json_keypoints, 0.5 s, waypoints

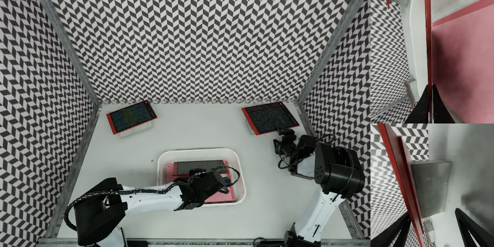R 476 -368 61, 93 19 -31, -31 -5 -95, 76. L 259 7 103, 76 -11 -65, -65 -2 -76, 5. Camera -111 49 882, 63 2 -78, 1 -100 -2
{"right": {"points": [364.1, -391.0, 98.5, 490.6, -365.6, 107.0, 461.0, -370.5, 15.3]}, "left": {"points": [167.8, 20.2, 180.3, 250.4, 6.7, 93.4, 266.7, 7.3, 112.3]}}

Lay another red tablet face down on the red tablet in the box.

{"right": {"points": [370.4, -393.5, 91.7, 487.2, -364.6, 139.0, 486.9, -365.6, 43.0]}, "left": {"points": [167.7, 20.0, 180.2, 252.0, 6.7, 95.3, 265.0, 7.2, 110.5]}}
